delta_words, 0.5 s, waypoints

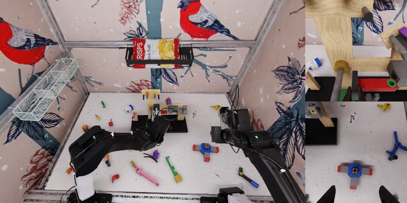R 291 588 361, 1 80 60, 100 1 -3, 60. L 9 635 517, 0 25 97, 100 -1 0, 8. Camera 802, -1 72 70, 100 2 0

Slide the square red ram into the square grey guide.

R right 0 open 1 L left 1 down 2 away 10 ccw 7 tipleft 7 close 8
